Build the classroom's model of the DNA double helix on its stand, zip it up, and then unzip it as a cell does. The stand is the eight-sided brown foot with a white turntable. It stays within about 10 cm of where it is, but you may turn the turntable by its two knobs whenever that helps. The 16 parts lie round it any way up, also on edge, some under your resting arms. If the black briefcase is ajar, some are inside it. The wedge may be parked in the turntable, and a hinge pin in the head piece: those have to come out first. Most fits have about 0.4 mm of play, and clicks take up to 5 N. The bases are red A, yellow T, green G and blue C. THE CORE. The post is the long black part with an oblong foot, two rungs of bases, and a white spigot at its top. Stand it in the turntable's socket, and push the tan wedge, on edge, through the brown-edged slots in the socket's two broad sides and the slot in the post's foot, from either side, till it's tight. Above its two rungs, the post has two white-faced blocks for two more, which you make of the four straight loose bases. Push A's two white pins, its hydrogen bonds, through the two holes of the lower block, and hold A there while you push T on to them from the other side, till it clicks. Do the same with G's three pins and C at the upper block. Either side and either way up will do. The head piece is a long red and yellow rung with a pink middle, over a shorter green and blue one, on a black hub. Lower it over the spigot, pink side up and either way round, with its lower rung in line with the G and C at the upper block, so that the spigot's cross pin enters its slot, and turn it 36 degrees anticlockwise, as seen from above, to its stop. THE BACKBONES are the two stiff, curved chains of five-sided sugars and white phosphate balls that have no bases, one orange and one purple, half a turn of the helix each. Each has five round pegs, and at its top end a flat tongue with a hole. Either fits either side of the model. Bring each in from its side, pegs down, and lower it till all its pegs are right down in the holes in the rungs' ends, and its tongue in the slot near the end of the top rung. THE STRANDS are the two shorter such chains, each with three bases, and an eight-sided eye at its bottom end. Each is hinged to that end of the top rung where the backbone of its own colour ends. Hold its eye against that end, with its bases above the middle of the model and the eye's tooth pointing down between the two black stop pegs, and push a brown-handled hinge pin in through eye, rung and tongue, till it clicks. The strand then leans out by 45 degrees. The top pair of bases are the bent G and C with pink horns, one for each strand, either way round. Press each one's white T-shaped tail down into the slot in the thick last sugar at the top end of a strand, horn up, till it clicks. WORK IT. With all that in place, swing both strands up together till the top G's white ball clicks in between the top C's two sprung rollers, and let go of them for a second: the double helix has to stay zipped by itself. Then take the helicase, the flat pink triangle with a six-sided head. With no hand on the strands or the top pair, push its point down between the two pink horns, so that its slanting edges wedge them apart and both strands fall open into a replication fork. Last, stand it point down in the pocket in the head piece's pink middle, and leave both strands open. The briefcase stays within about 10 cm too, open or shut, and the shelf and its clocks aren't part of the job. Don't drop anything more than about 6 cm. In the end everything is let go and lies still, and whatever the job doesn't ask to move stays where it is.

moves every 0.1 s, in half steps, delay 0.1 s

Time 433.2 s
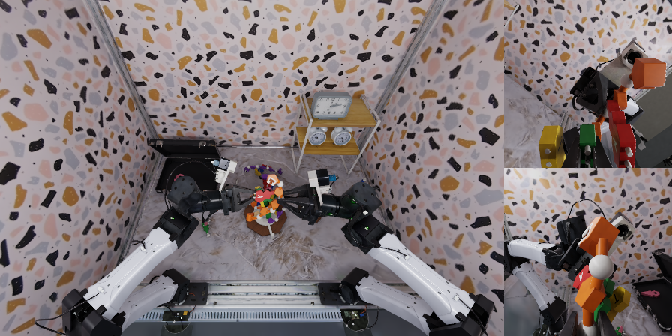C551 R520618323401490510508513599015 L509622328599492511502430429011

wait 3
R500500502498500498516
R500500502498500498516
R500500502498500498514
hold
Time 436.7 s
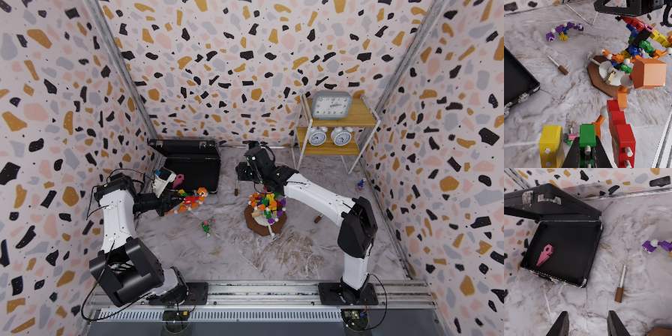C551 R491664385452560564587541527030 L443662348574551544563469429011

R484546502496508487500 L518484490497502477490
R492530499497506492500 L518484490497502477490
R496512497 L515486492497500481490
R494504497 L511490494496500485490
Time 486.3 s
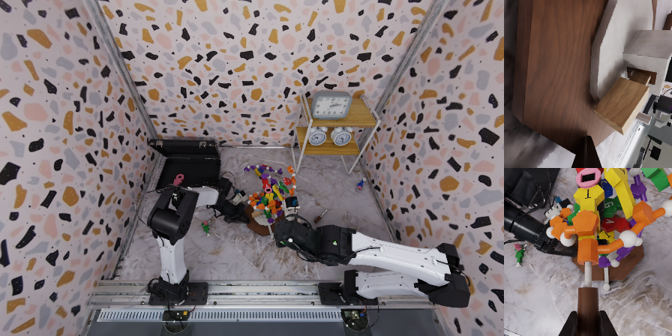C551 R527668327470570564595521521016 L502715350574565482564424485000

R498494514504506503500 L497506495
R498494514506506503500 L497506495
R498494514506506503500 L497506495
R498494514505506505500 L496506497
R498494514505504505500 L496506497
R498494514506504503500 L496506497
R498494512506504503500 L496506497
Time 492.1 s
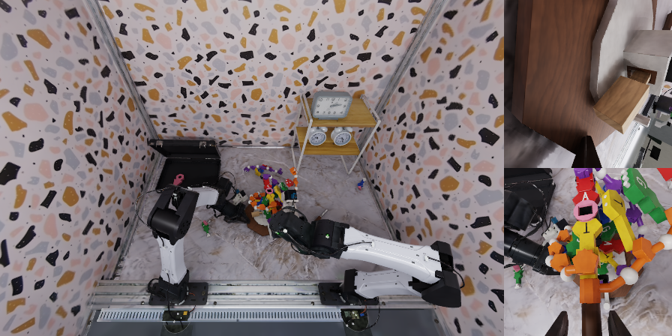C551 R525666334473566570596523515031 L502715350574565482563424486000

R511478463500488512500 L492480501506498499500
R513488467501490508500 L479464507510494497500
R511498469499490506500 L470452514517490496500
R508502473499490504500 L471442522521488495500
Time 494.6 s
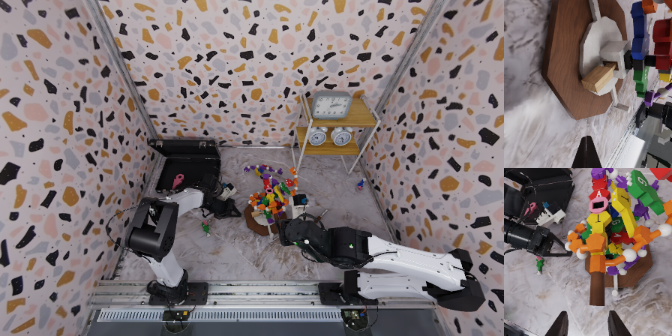C551 R527660326461562568592532523031 L492704352577564498563424484000

hold
hold
R463492493508486499500 L468486497514506504500
R424484483516470498500 L438472497527514506500
R380480466525456497500 L402446504543512510500
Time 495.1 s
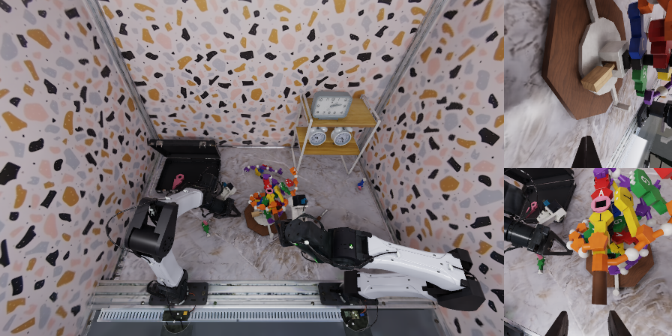C551 R526660325459562567591532526031 L490703353576564499563425480000

R353476456529448498500 L386428508553512514500
R341446443537444509500 L379422499558510520500
R335414436544442520500 L376422490559510525500
R356366435549448535500 L378426476558510533500
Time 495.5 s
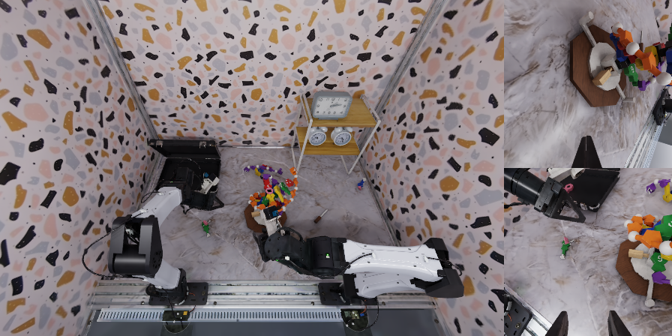C551 R506662316445557561582522553031 L472689357574565519566437458000

R375332440552454546500 L383424469559508539500
R416308453547466555500 L395424460556504545500
R447294464542476561500 L403422458554500548500
R486292486531486563500 L429436459542496543500
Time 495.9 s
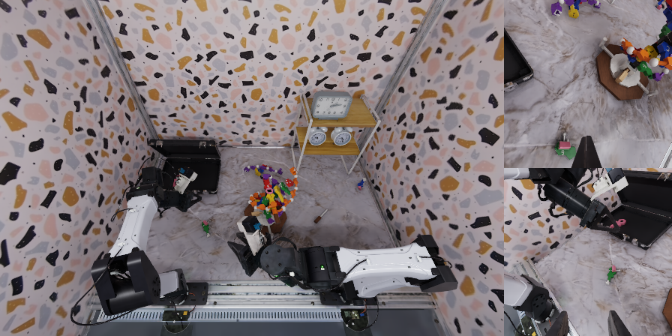C551 R488641305421530553560521578031 L451670354560565548576473441000

R520284501525494566500 L451450465533494537500
R552278516518498569500 L476470470520496529500
R570278522516500571500 L485480476515496524500
R583292526517504567500 L488496486504496515500
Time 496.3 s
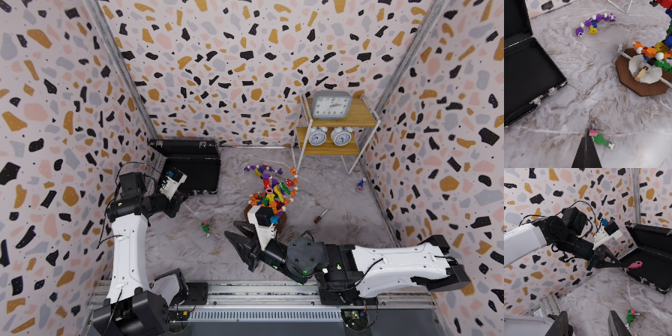C551 R491618304415505552551528581031 L446661349549562561580496440000

R589308527517506563500 L489506494499496510500
R596324522518506559500 L490514501493496505500
R602334519518506555500 L490516503493494503500
R609346514519506553500 L490514503493494503500
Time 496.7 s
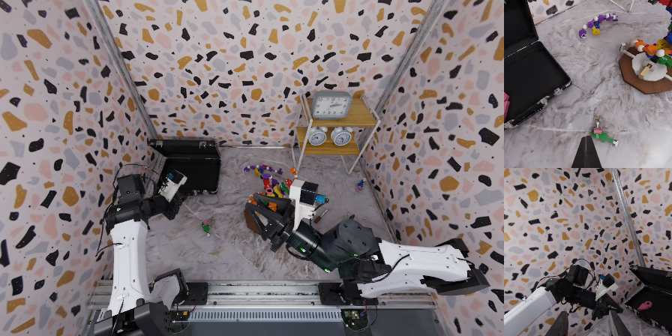C551 R506591309420475555544538581031 L446660348547562563580501440000

R614354508521508552500 L492514503494496501500
R618368507521510550500 L494512501494496501500
R618378507520510545500 L496510501
R618392507520512543500 L498506500
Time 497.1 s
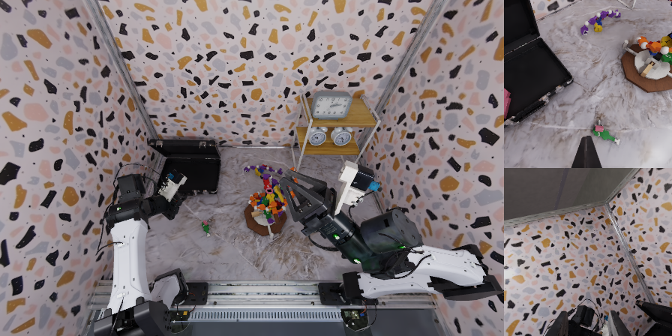C551 R522573311431454556539542582031 L445661348545564562580502441000

R617402505518514541500 L500504500
R609432516517518535500
R599456526512522530500
R548508543505524511500
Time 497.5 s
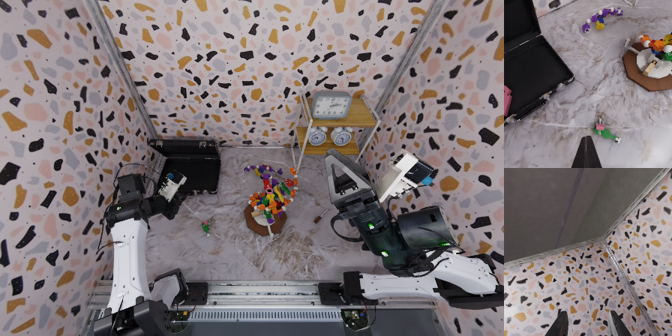C551 R541562315448438559539545580031 L444661348544565562581501441000

R495550552495518495500
R457576560488514484500
R442588566485514480500
R450590568482514481500
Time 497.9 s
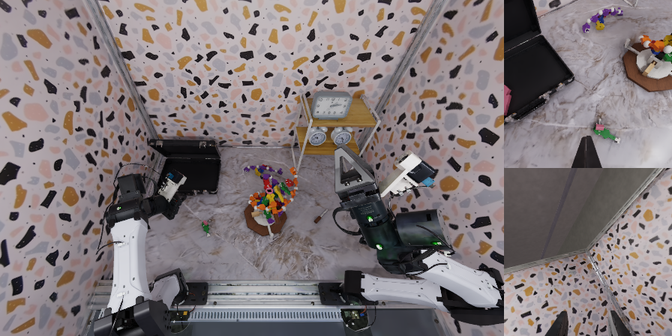C551 R542569322454441566547546575031 L444661348544565562581501442000

R460588569482514483500
R474588571482516485500
R481588572482516485500
R485596573480518487500
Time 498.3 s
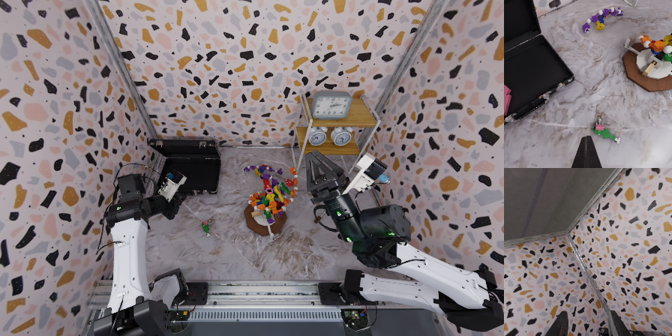C551 R535585333453453575558547566031 L444661348544565562581501442000

R489602575480518487500
R497606574478520487500
R508604574479520489500
R516606573477520489500
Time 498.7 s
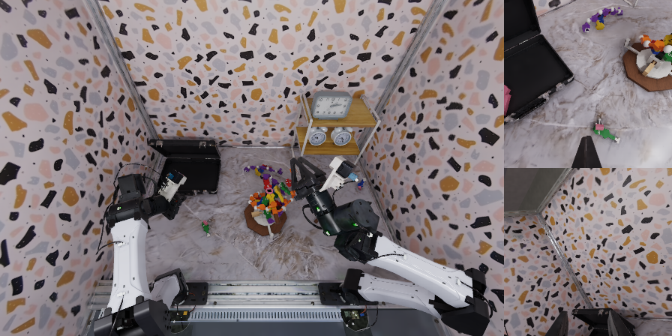C551 R532603345457468584569548554031 L444661348544565562581501442000

R518614573475520488500
R524620570474518486500
R527628567470514486500
R538634562466512485500
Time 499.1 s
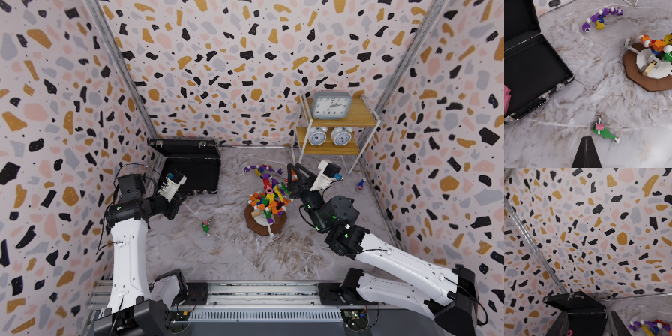C551 R537625357466486593580548536031 L444661348544565562581501442000

R540636556462508486500
R525594536471504492500
R507550519482498495500
R495514507494496501500
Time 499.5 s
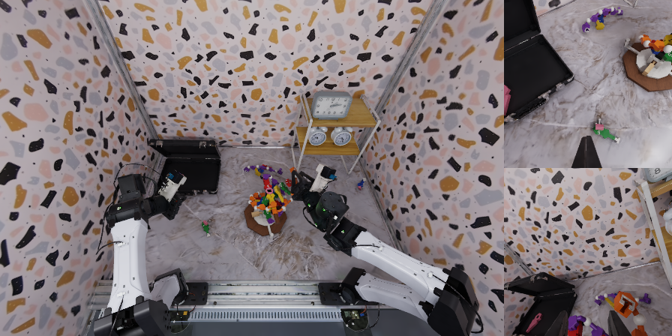C551 R543642364472503596585547524031 L444661348544565562581501442000

R495502503
R497498504
R497498504
R497498504
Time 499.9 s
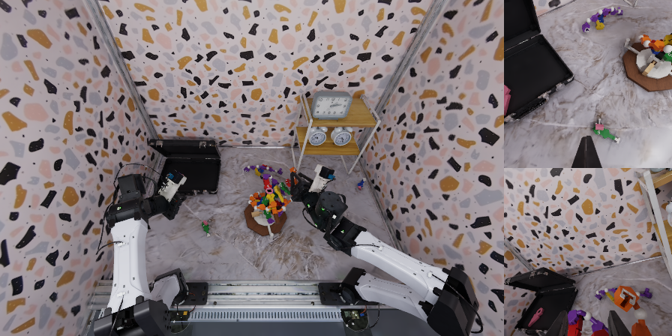C551 R542643364470504595584548525031 L444661348544565562581501442000

R499496504
R501494504
R504492503
R502492502
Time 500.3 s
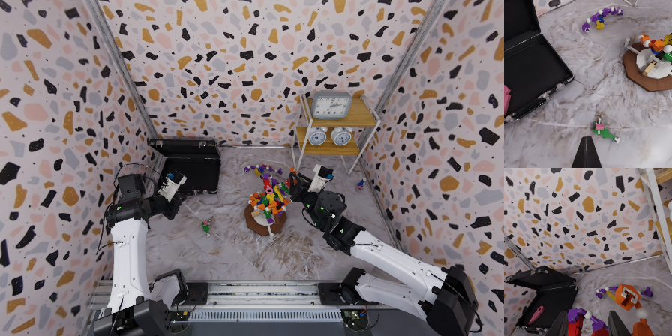C551 R542644364469505595584548525031 L444661348544565562581501442000

R500492500
R500492500
R500494500
R500494500
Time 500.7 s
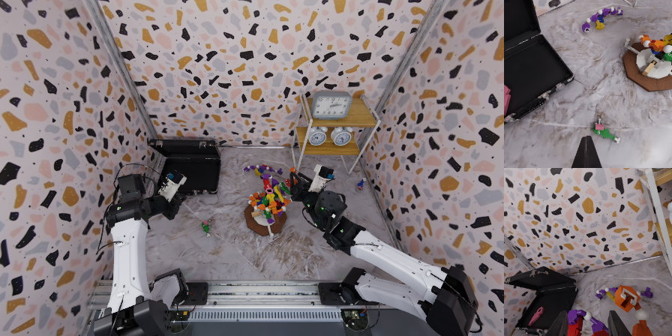C551 R542643364469505595584548525031 L444661348544565562581501442000

R500496500
hold
R525536512488504496500
R549576525475510494500
R557586524473512494500
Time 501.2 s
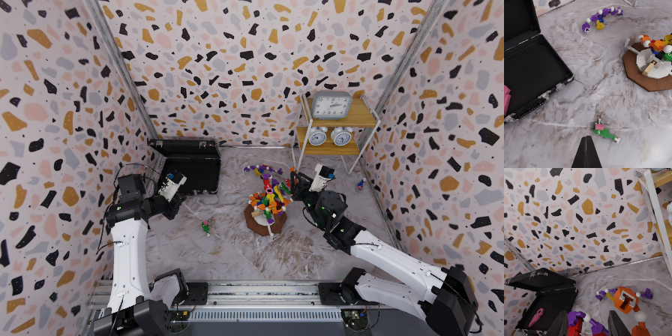C551 R544644366471505595584548523031 L444661348544565562581501442000

R548590515471510492500
R528574504477504493500
R520558501482502495500
R518554501482502495500
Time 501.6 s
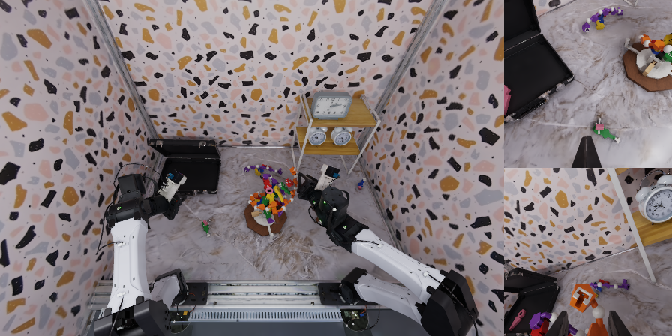C551 R552652369477515596586549512031 L444661348544565562581501442000

R518554501482502495500
R516552498482502495500
R517554496482502495500
R515554496482502495500
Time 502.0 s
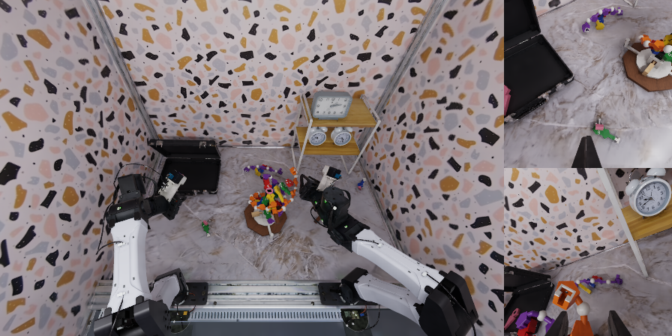C551 R554656370479519596586550509031 L444661348544565562581501442000

R517552496482502495500
R517552496482502497500
R517552494482502497500
R515556492482500497500
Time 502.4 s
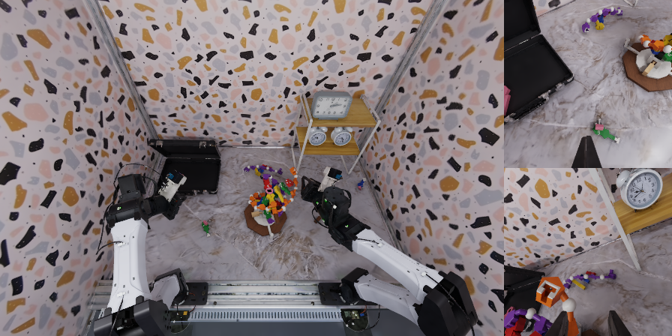C551 R557659370481523595586550505031 L444661348544565562581501442000

R511558492480500497500
R518570488476500499500
R522582485470500500500
R523590483468496497500
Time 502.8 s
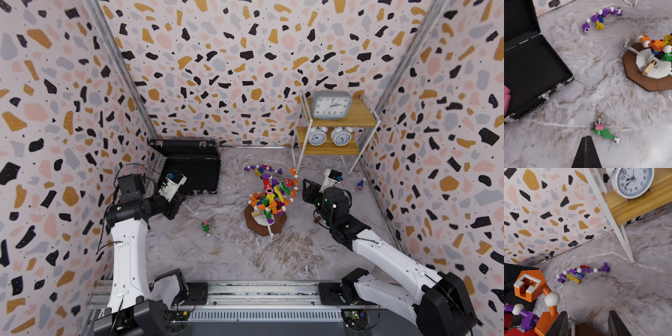C551 R559664370481529594586551501031 L444661348544565562581501442000

R515588482470490496500
R481598467473464494500
R452614453473440492500
R435614432483416491500
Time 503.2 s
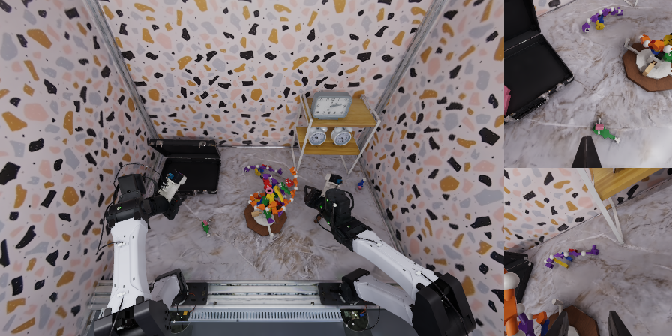C551 R560678367473543586587550502031 L444661348544565562581501442000

R429600419497402495500
R446578411512404498500
R463564408523408497500
R463550422531422482500
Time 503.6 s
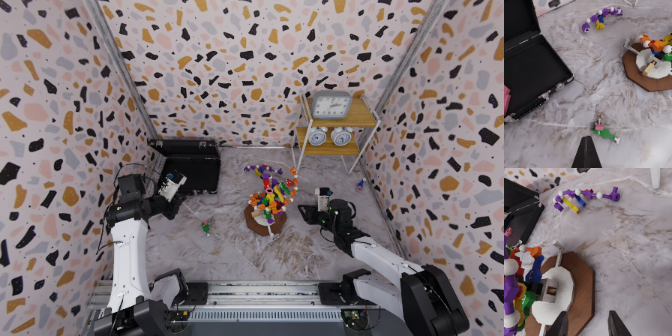C551 R556696356443548567581549533031 L444661348544565562581501442000

R454542439535432469500
R450530454531446468500
R457530461522458473500
R465530465516466476500
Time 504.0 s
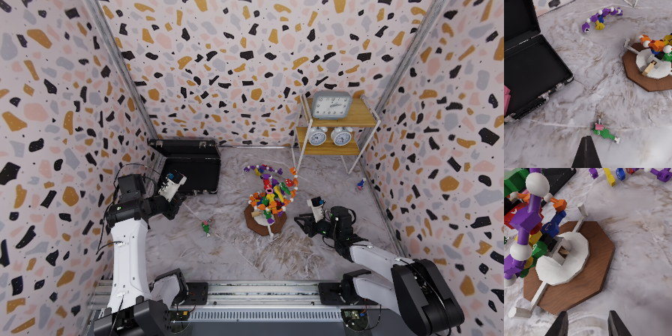C551 R551700350433547557574535557031 L444661348544565562581501442000

R467530463513468478500
R471528463511470479500
R475528466511474481500
R478528469511476481500
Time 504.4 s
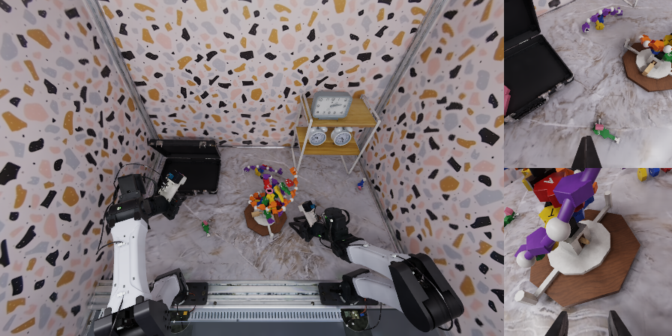C551 R546703346429549550566524571031 L444661348544565562581501442000

R478528469510476483500
R478526469512474484500
R477524466512474484500
R475522466514472486500
